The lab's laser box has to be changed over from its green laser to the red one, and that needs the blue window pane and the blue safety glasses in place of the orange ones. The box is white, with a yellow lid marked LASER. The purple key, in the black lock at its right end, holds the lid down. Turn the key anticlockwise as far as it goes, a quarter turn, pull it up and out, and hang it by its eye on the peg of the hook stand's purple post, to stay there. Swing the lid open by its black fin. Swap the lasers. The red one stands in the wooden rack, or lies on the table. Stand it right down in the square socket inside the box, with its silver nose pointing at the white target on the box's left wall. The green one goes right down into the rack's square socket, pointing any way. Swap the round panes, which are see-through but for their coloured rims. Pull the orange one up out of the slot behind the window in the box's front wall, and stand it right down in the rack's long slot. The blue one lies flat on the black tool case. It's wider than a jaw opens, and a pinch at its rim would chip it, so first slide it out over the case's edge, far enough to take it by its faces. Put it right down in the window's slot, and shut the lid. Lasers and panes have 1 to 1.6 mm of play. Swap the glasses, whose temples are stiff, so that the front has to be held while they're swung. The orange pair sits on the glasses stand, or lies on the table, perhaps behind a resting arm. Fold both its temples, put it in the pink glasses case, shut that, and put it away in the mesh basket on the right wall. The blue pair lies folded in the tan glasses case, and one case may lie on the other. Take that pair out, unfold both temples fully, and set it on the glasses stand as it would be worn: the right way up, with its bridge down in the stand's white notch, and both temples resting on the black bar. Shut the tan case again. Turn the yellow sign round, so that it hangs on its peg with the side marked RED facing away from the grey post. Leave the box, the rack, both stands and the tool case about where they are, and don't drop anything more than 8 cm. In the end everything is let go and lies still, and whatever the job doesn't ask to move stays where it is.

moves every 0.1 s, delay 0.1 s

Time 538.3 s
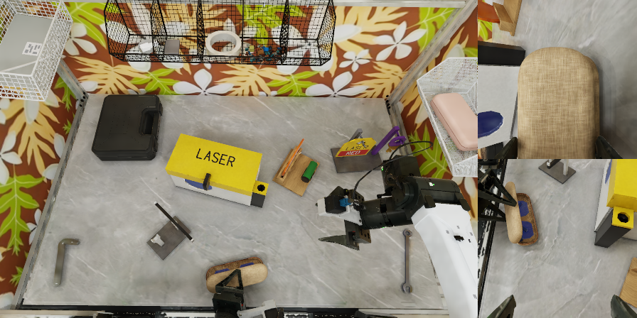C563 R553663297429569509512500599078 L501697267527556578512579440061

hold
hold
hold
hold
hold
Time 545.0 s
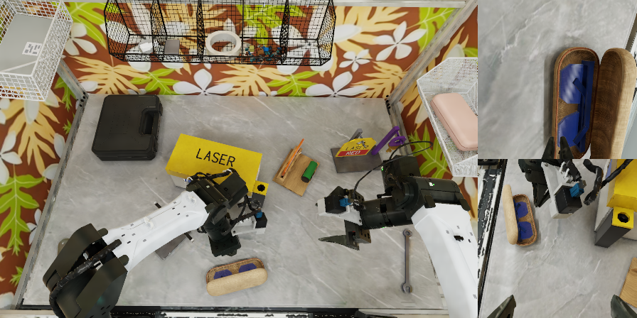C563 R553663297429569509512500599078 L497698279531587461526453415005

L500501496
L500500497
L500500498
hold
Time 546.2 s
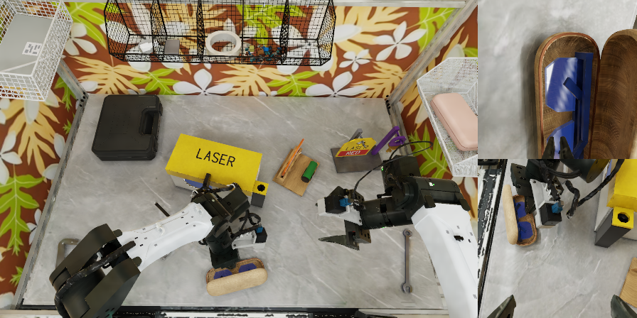C563 R553663297429569509512500599078 L497706271528585456522450416005

L507511495
L506505500
L506500501501499499510
L504498498501499500510
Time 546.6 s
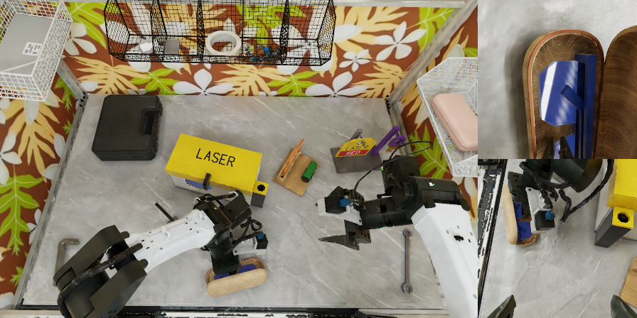C563 R553663297429569509512500599078 L498709269528585456521450416007

L504497495500499500516
L504496494500499500511
L504495494500498500516
L503494495501498500511
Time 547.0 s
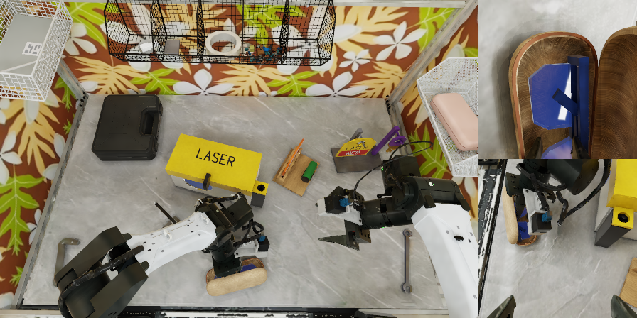C563 R553663297429569509512500599078 L498709267528585455521449416026

L503493495502498500518
L502495494502499500514
L501496495502499500518
L501495497503498501511
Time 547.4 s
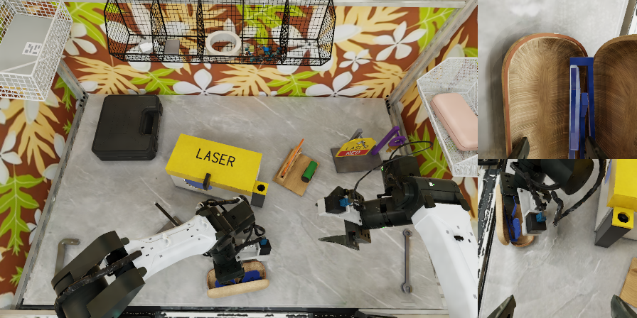C563 R553663297429569509512500599078 L499707263529584453520447418050

L502494499504498501517
L501494498504498501512
L501495499504498501517
L501495499504498501511
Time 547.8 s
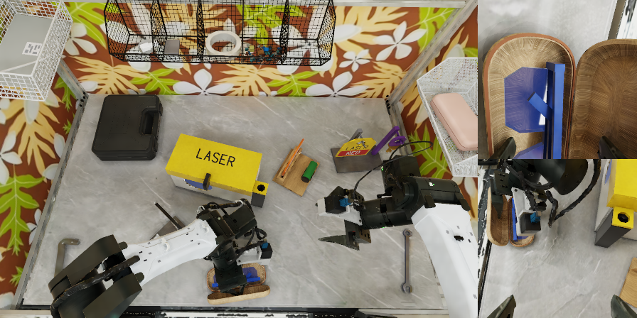C563 R553663297429569509512500599078 L500706261529583453520447418070

L500496501504498501506
L499499503505498501500
L499499504504499501500
L499499504504499501500
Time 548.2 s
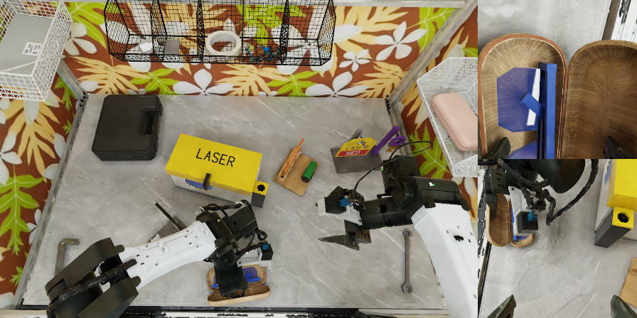C563 R553663297429569509512500599078 L500705261530583453520447418076

L498489509504499501495
L497479514504499501495
L496469519504499501494
L497460523505499500494
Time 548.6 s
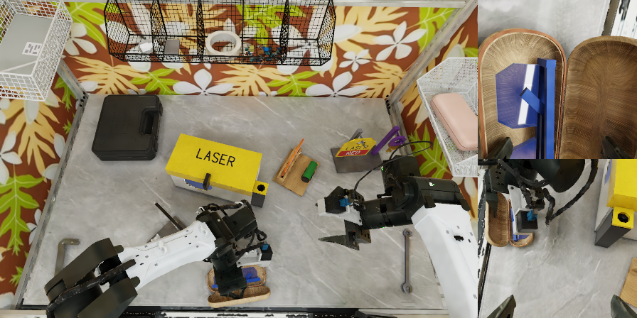C563 R553663297429569509512500599078 L500704261528584453521447418071

L496456521505499500494
L494454514504500500494
L494465508503500501494
L494476505503500501494
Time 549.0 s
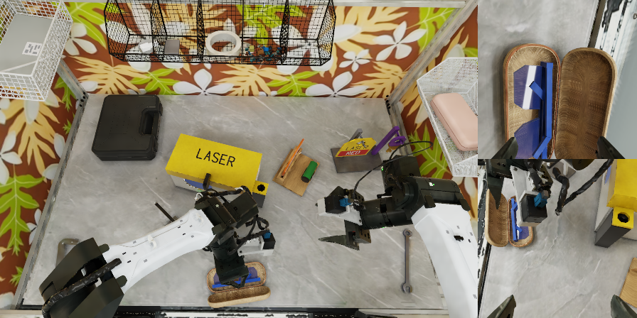C563 R553663297429569509512500599078 L501694265529584454521448417063

L494486504503499501494
L495489506504499500495
L497489507504499499500
L498489508505499499500
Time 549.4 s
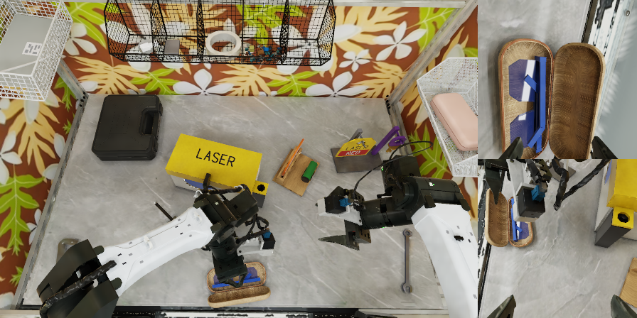C563 R553663297429569509512500599078 L500692265528584453521447418055

L498489508505499499500
L498489508505499499500
L498489508505499499500
L498489508505499499500
L499489507504499499500
L500492506503499499500
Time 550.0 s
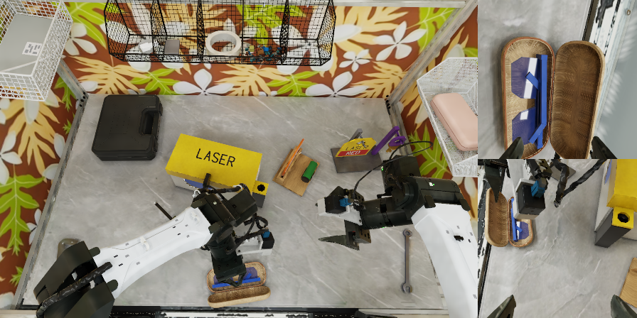C563 R553663297429569509512500599078 L499691266528585455521449417055

L501496504
L500499502
hold
hold
L501499502
L501499502
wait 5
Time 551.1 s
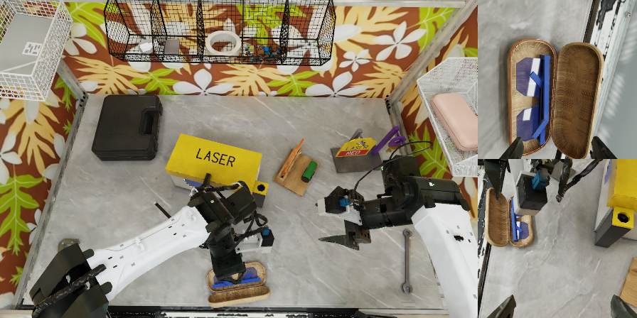C563 R553663297429569509512500599078 L499689267528585456521450416055

hold
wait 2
L500503498503501502495
L500505497507502505495
L500509494512504509494
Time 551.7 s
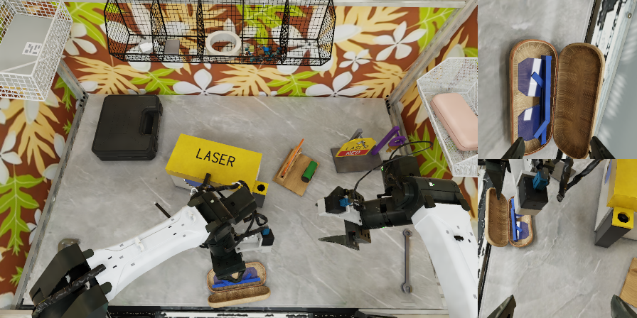C563 R553663297429569509512500599078 L499689267528586458522451415051

L501512491516505512494
L501514491519505513494
L500515494521504514494
L498516497522503514494
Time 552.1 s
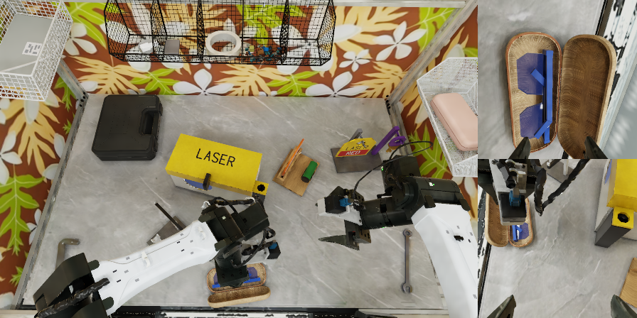C563 R553663297429569509512500599078 L499692265515594469520466408043

L497516497522503515494
L496519499518502513494
L496521500514501510494
L496523502510499508494
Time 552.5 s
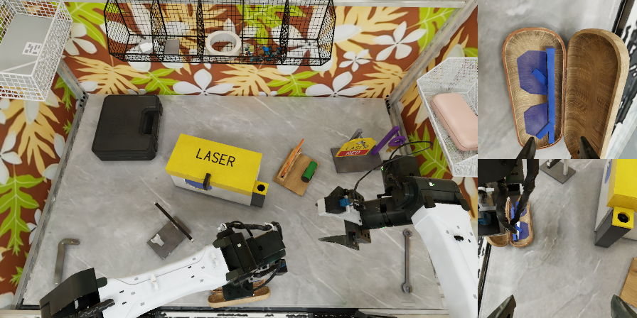C563 R553663297429569509512500599078 L499694263504599488517487402034

L495523501506499507494
L495523498503499506494
L496523497502500505494
L496524496501500505494
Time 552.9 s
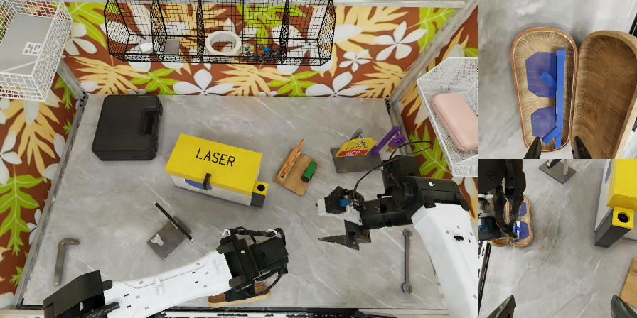C563 R553663297429569509512500599078 L499696264501600494518494402025

L496525496500500504494
L496525495500500504500
L496521495500500504500
L497518496500500504500
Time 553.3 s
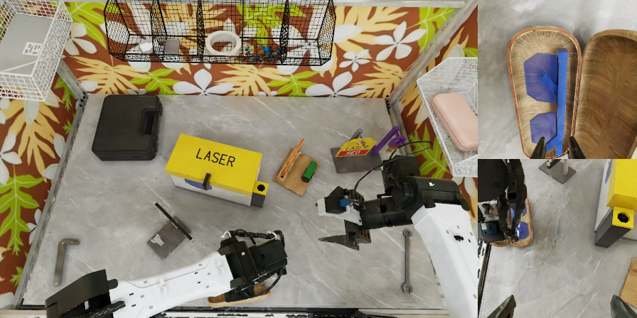C563 R553663297429569509512500599078 L498699264501600495518495402019

L497516496500500504500
L496515495499500504500
L496515495499500504500
L496515495499500504500
L496515495499500504500
L496515495500500504500
L496515495500500504500
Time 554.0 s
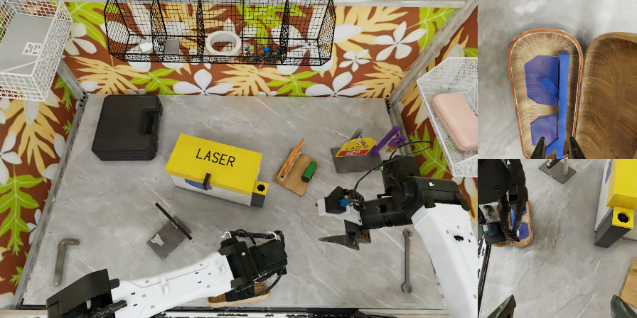C563 R553663297429569509512500599078 L499700264501600495518495402019

L496513495499500504500
L497510496500500503500
L497509497
L497509497
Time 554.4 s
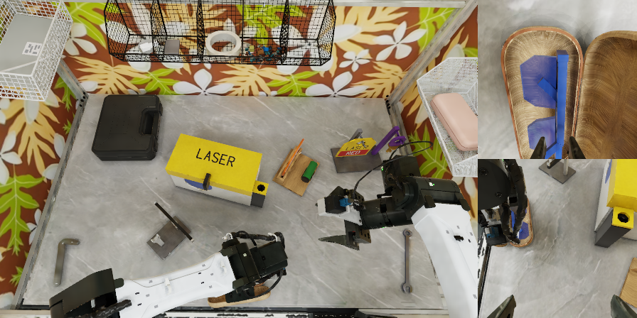C563 R553663297429569509512500599078 L498701264500600495518495402019

L497509497
L497509497
L497509497
L497508497
L497505498
L499502499
hold
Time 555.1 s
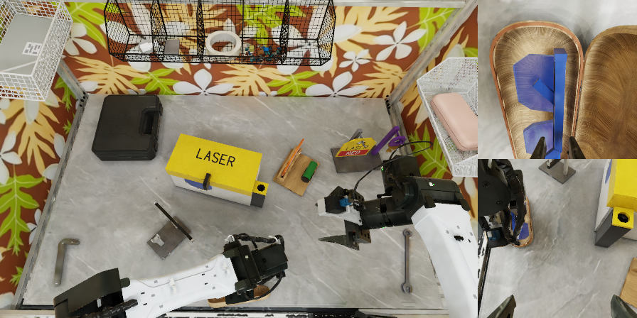C563 R553663297429569509512500599078 L498703263497600495518495402019

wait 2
L500502501499501498500
L499503501498501496500
L499503501498501496500
L501499501499501496500
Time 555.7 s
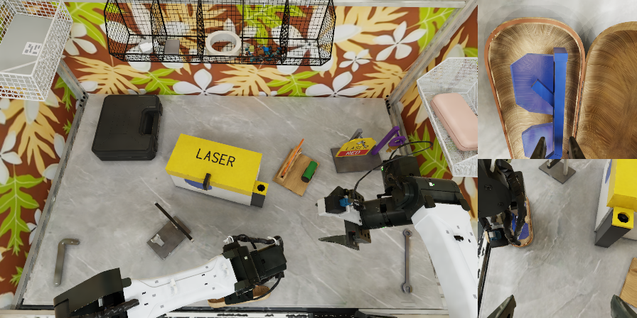C563 R553663297429569509512500599078 L497705263497600495518495402019

L504495503499501496500
L504493503499501496500
L503496502499501497500
L503499502499501497500
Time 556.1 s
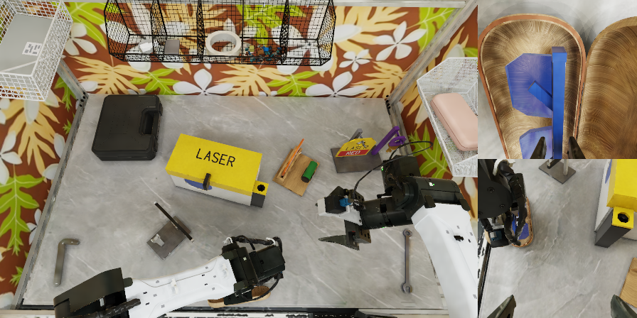C563 R553663297429569509512500599078 L497706263498600495517495402019

L503502502499501497500
L502505501
L501506501
L501507501
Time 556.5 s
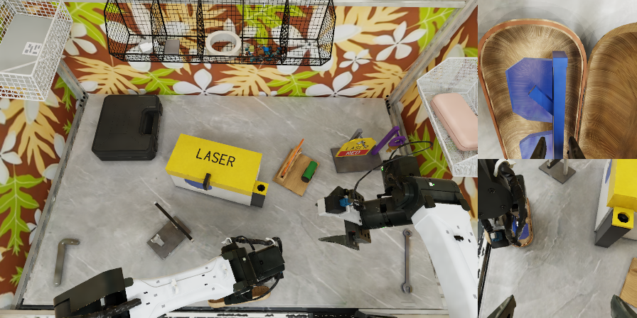C563 R553663297429569509512500599078 L497707263499600495517495402019

L501505501
L501503501
hold
hold
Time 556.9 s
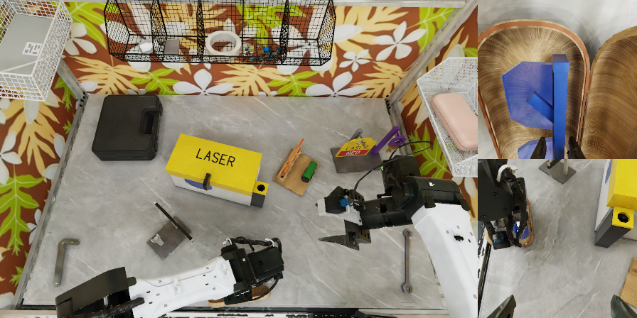C563 R553663297429569509512500599078 L497708263500600495517495402019

hold
hold
L500500500499500500495
L500501499499500500495
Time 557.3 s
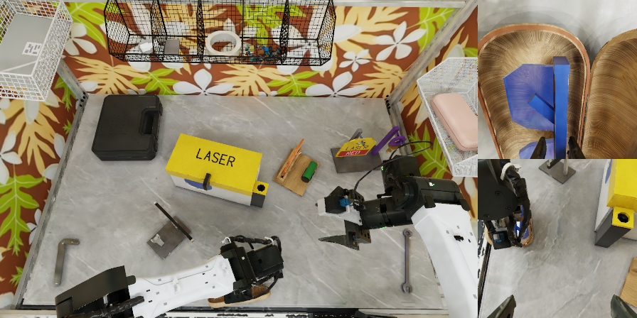C563 R553663297429569509512500599078 L498708263500600494516494402018

L500500500500499500493
L500500500500499500494
L499500500500499500495
L499500500500499500495
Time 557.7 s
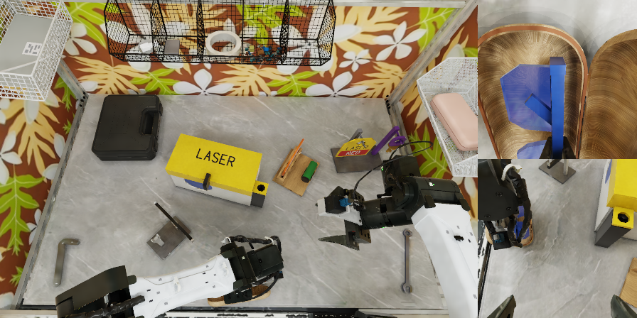C563 R553663297429569509512500599078 L498708263501600493516493402007

L499500500500499500495
L499500500500499500495
L499500500500499500506
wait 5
R498498500502500501500 L499492502
R496496501504499503500 L499484504
R494495502505498504500 L498472507
R492493502507498505500 L498459509
